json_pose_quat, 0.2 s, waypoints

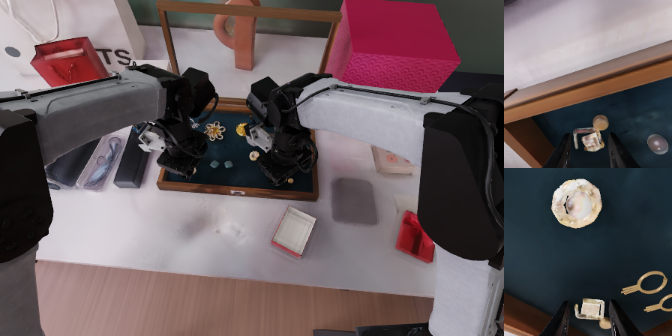R 344 -93 20, -1 0 -100, 59 -81 0, 39. L 370 113 21, 0 0 -100, 90 -43 0, 38. Camera 55 -1 553, 51 -5 -86, -5 -100 3
{"right": {"position": [0.344, -0.093, 0.020], "rotation": [0.001, -0.950, -0.311, 0.003], "gripper": 0.039}, "left": {"position": [0.370, 0.113, 0.021], "rotation": [0.001, -0.845, -0.534, -0.001], "gripper": 0.038}}

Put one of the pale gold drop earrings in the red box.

{"right": {"rotation": [0.001, -0.950, -0.311, 0.004], "gripper": 0.021}, "left": {"position": [0.369, 0.114, 0.019], "rotation": [0.005, -0.845, -0.534, 0.001]}}
